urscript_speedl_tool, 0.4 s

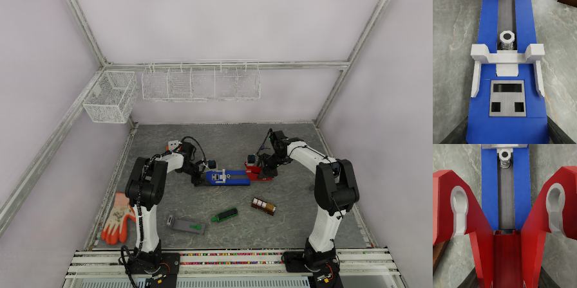R 192 813 480, -49 87 0, 0 0 100, 49. L -42 857 478, 70 71 0, 0 0 -100, 72. Camera 881, -1 78 63, 100 1 0

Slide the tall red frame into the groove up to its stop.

speedl(in_tool([0.019, 0.000, 0.010, 0.00, 0.01, 0.00]), a=5) # right
rq_move(236) # right
speedl(in_tool([0.000, 0.000, 0.000, 0.00, 0.00, 0.00]), a=5) # left
rq_move(168) # left
